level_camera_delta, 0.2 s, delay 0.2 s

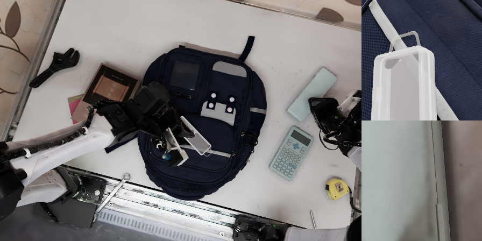R 432 724 176, -2 77 64, 58 53 -62, 31. L 18 660 63, 74 63 -24, -63 53 -56, 27. Camera 749, 0 99 17, 100 0 0

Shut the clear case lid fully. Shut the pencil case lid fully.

R497486493500500500534 L499492510495499501532
